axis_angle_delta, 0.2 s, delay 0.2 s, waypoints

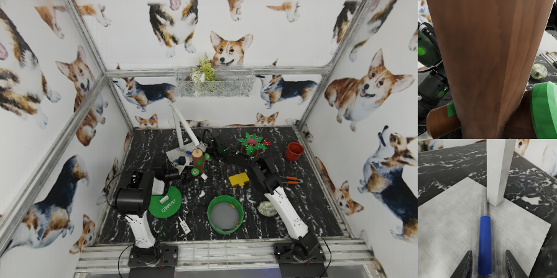R 517 139 39, 35 80 -49, 92 -39 2, 36. L 339 119 134, 23 -97 -6, -97 -23 0, 51. Camera -129 70 893, 66 -1 -75, -2 -100 -1

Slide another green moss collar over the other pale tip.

right position: 0.2 1.2 -1.4; rotation: -0.08 0.93 -0.37 1.2; gripper: 3.6
left position: 0.1 0.0 0.0; rotation: 0.23 -0.61 0.76 0.3; gripper: 4.1
